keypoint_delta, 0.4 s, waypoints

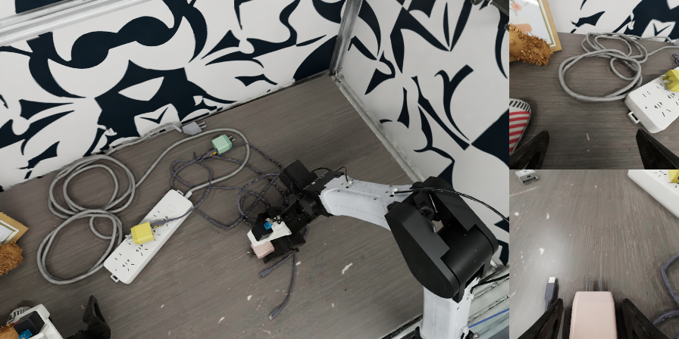R 7 757 201, -68 61 -41, -52 1 86, 65. L -381 712 57, -32 42 85, 91 -10 39, 95. Camera 776, -1 88 47, 100 1 0

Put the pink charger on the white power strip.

R502502500501496494496497501 L500500500504499502496500498
